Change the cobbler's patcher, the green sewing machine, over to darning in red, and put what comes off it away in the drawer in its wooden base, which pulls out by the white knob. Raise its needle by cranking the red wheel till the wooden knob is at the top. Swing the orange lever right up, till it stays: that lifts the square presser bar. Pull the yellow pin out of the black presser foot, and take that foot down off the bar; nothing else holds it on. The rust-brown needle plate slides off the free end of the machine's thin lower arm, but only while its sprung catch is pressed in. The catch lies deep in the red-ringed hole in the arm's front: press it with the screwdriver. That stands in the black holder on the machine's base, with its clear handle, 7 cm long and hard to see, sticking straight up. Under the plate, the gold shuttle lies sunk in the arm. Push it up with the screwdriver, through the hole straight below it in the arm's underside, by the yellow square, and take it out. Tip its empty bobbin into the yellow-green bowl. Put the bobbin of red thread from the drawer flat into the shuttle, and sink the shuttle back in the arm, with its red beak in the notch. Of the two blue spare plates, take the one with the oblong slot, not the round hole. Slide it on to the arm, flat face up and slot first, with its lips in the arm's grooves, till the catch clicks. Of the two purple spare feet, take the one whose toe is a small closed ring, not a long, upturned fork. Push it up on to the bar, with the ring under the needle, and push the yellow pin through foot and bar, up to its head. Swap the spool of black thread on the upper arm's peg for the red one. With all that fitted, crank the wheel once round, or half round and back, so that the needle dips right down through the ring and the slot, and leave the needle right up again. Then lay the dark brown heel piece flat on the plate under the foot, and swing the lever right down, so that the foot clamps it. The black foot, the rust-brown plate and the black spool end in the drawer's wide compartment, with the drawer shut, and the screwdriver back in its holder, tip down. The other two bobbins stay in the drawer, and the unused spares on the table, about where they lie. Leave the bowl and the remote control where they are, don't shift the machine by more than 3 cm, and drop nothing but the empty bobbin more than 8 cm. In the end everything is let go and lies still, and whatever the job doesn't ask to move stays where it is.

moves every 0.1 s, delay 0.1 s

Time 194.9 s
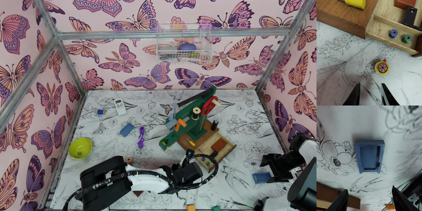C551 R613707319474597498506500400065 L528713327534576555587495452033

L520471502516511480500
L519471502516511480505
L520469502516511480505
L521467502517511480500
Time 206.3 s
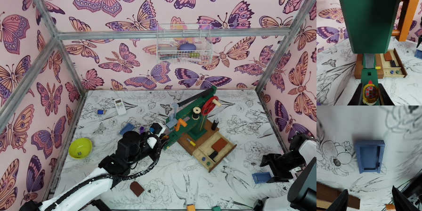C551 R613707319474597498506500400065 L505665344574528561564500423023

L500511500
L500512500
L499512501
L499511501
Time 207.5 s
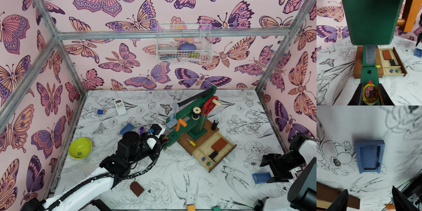C551 R613707319474597498506500400065 L505668344575528560562500422023

hold
R499510500 L500501500
R497520500 L500502500
R497520500 L500502500
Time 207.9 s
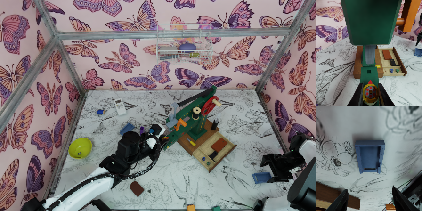C551 R613707319474597499506500400065 L505668344575528559562500421023

R497523501499499500500 L500502500
R499521503
R498522503 L500501501
R498519501 L500501501
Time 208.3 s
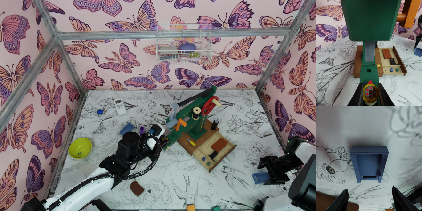C551 R612713319474596498507499400065 L505668344575529559562500421023

R499516502 L500502501
R499514502 L500502501
R498514501 L500503501
R498513500 L500503501
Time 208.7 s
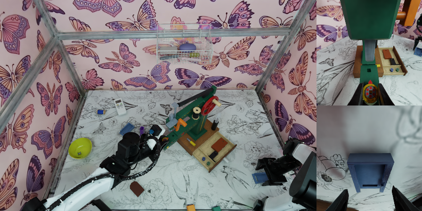C551 R612717319474597498507500400065 L505669344575528559562500421023

R498510499 L500505501
R498507500 L500507501
R498505499 L500506501
R498505499 L500503501
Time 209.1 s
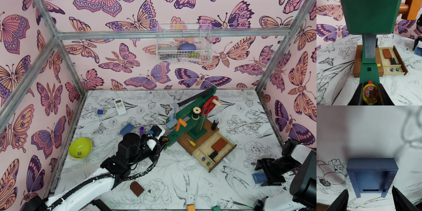C551 R612719320475597499507500400065 L505670344575528559562500421023

R497505498
R497505498
R498504498
R499502499
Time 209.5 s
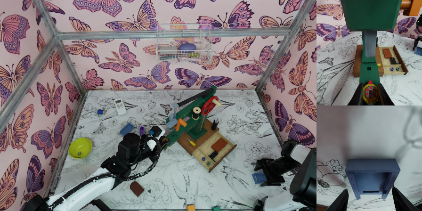C551 R611719319474597498507500400065 L505671344575528559562500421023

hold
hold
hold
hold
R500500499500500500467 L500500500500500500516
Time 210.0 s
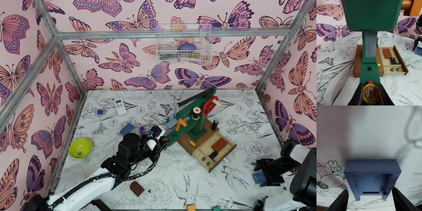C551 R611720320474597498507500400065 L505671344575528559562500421023

R500500499500500500467 L500500500500500500516
R500500499500500500482 L500500500500500500512
R500500499500500500489
R500500499500500500489
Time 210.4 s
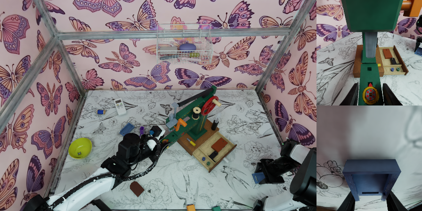C551 R611720319474597498507499400044 L505671344575528559562500421038

R500500499500500500489
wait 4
R500486499 L490498491
R500471499 L479496482
R500463502503495496490 L477488473496499498500
R503460507508489491490 L483482468491500495500
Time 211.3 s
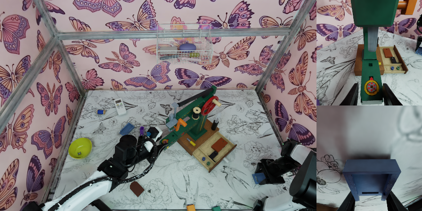C551 R610718318474596497507499400044 L503670343575527560563500422038

R503467508510485487490 L498482469484500492510
R502474507510483485490 L508483471477499490510
R503480508509484486490 L520475476476498488512
R504485508508486488490 L523467482477496486507
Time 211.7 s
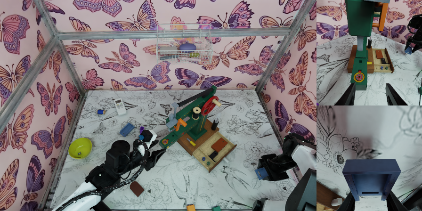C551 R611708321486599505520508402044 L501663332578526556561487422049

R504490506505489491490 L517471490481494488500
R504492506506490491490 L518474494482493489508
R503491507507489490490 L520472495482493489508
R503490507507491491490 L519473496486494490500
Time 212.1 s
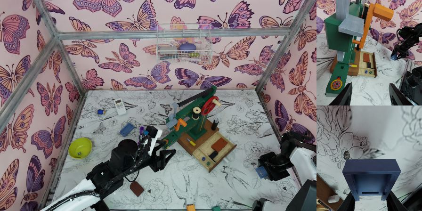C551 R611706321492599508530510405044 L508655328581526553559469425057

R505487512509489490490 L517470498487494490505
R506486514511488488490 L516472498488493490505
R505486515511487487490 L523467497487494489510
R505486514511488488490 L527463496486495488507
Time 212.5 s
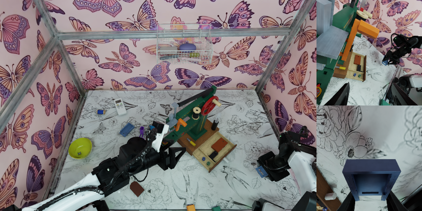C551 R610703322500599514542512410044 L516648326582525551556453432067

R506489514509491490490 L521468499488495490500
R506489514510491490490 L522468500487494489506
R505487515511490489490 L524469499486495489506
R505485517512490489490 L528467498486495489500
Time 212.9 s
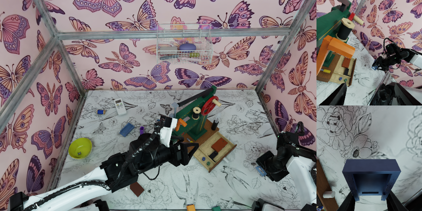C551 R610702323505598519550514414044 L524641325583523550553441439074

R506484518512490489490 L529465500485496488500
R506485518511491490490 L530465501484496487500
R505486517510492490490 L528468502485496488500
R505484518512491489490 L530469503484496488500
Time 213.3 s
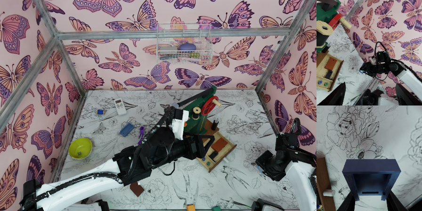C551 R610700324510596526558515420044 L535632325585520548547428448077

R504483519513490488490 L531469505484497488500
R505482519513490489490 L528471506485497489500
R504478523515488486490 L529475507486498490500
R503475525518486484490 L530478506486498491500
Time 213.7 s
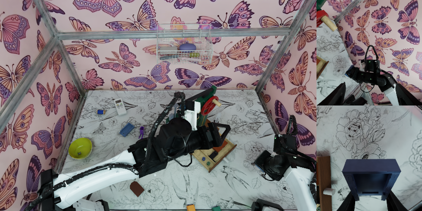C551 R610698325514593533567515427044 L546625328586517548539417460077

R502473527520484482490 L528484508489499494500
R503470529522484481490 L524491508493499496500
R503469529521484482490 L513495503496500498500
R502468529521485482490 L505495500
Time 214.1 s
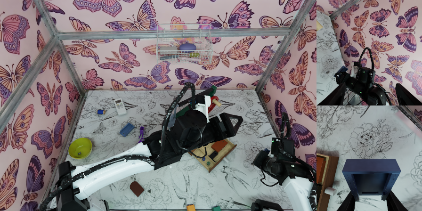C551 R609695328520587546578514440044 L555621332587516547534411469077

R502468528520487484490 L501490497
R502468527519489485490 L500487497
R501466527520489485490 L500487496
R500464527521488485490 L500487497
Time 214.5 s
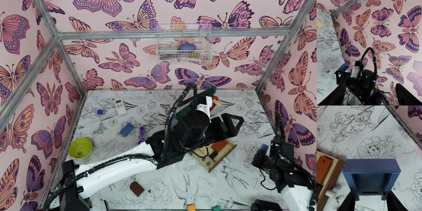C551 R608692333523577560589509454044 L557623332586518547534411471077

R500466524519491487490 L500490497
R500466524518492488490 L499496498
R499466523517493489490
R500468521517494490490 L500502498
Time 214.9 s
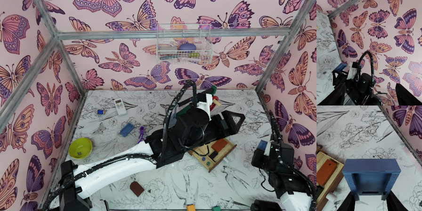C551 R607688336524568569593504464044 L557620332587516547532410471077

R500468520517494491490 L500500499
R500467520517494491490
R499466520517494491490
R498465520518494491490
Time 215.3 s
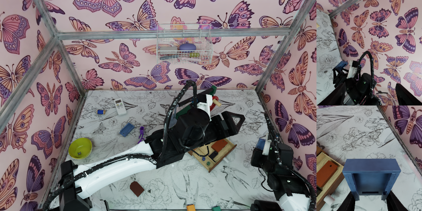C551 R607687338524564573595499470044 L557620332587517547533410471077

R498467517516496493490
R500470515514498495490
R501471514513499497490
R502472513512500497490
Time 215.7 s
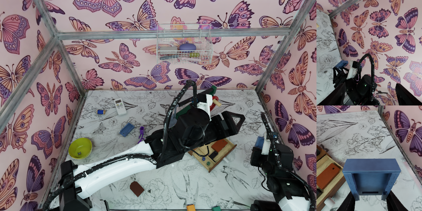C551 R606685339523559578597496474044 L557620332587517547533410471077

R502473513512500498490
R502473513512500498490
R501475512511500498490
R501478510509500499490
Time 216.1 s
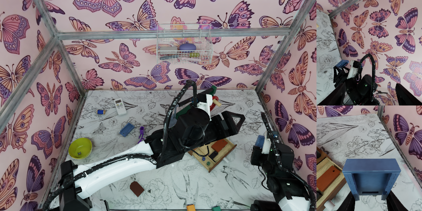C551 R606684340523557579597496474044 L557620332587517547533410471077

R501482507507500499490
R500486505506500499490
R500489503504500500490
R500493502
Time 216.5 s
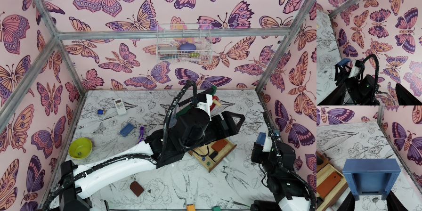C551 R606680342524551583596496474044 L557620332587517547533410471077

R500496501
hold
R500503499
R500504499
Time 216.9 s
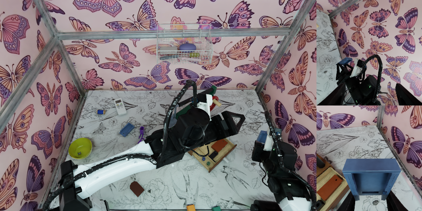C551 R607677342524549584596497474044 L557620332587517547533410471077

R499503499
R499503499
R499503499
R499504499
R499503499
R500503499
R500503499
R500503499
R500503499
R498498502502497496490
R495493505505494492490
R494489507508492489490
R493486508511491488490
R492485509512490487490
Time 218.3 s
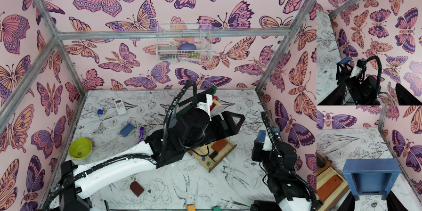C551 R606676343524546586597491478044 L557620332587517547533410471077

R490481510514490486490
R490479510514490486490
R490480509514491486490
R490478509515490485490
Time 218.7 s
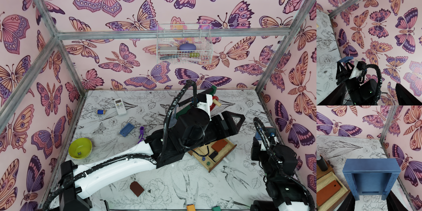C551 R604672345520533592597481485044 L557620332587517547533410471077

R488476508516489484490
R487474508517490484490
R487473506517490484490
R487474505516491485490
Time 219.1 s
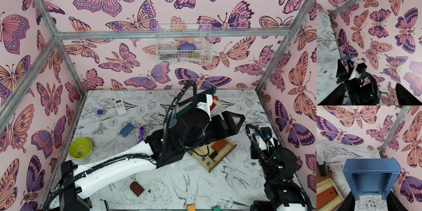C551 R601667348516520597595469491044 L557620332587517547533410471077

R488474504516491485490
R486473503517491484490
R485472502517490483490
R485473500517491484490
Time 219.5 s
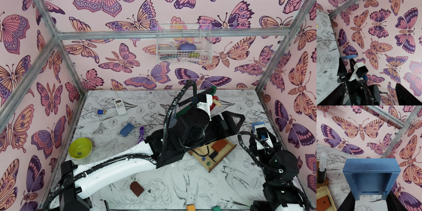C551 R598661349509507599590457494044 L557620332587517547533410471077

R486474499516492485490
R486475498516492484490
R485474498516492483490
R483472497518491481490
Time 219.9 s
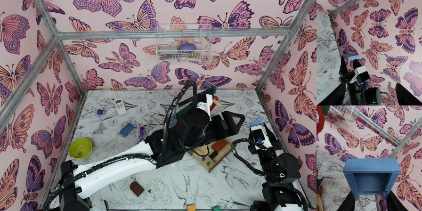C551 R595653349501493600583444495044 L557620332587517547533410471077

R481470495519491480490
R479469493520491479490
R478467491520491478490
R477466490520490478490
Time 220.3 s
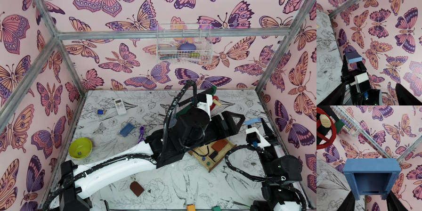C551 R590647349491481598574433493044 L557620332587517547533410471077

R476466489520490478490
R477465488520490479490
R478463487520491481490
R481462487519492483490
